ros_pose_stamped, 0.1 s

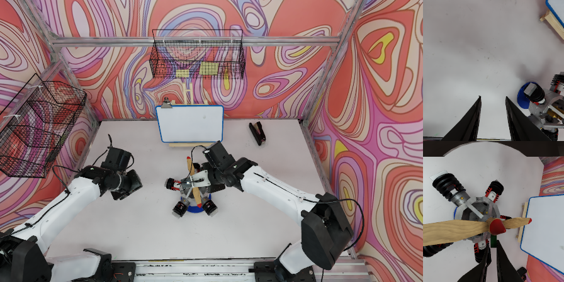R 286 -26 168, 35 48 -80, 83 23 50, 9. L 271 231 127, 36 -10 -93, 45 -85 27, 37. Camera -124 -58 881, 64 0 -77, -1 -100 0
right_pose: {position: {x: 0.2860, y: -0.0262, z: 0.1682}, orientation: {x: 0.536, y: 0.784, z: 0.312, w: 0.012}}
right_gripper: {position: 0.0087}
left_pose: {position: {x: 0.2712, y: 0.2313, z: 0.1271}, orientation: {x: 0.947, y: 0.257, z: 0.165, w: 0.097}}
left_gripper: {position: 0.0372}

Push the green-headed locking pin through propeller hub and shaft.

right_pose: {position: {x: 0.2841, y: -0.0217, z: 0.1682}, orientation: {x: 0.535, y: 0.785, z: 0.313, w: 0.009}}
right_gripper: {position: 0.0000}
left_pose: {position: {x: 0.2712, y: 0.2310, z: 0.1272}, orientation: {x: 0.947, y: 0.256, z: 0.165, w: 0.097}}
left_gripper: {position: 0.0371}
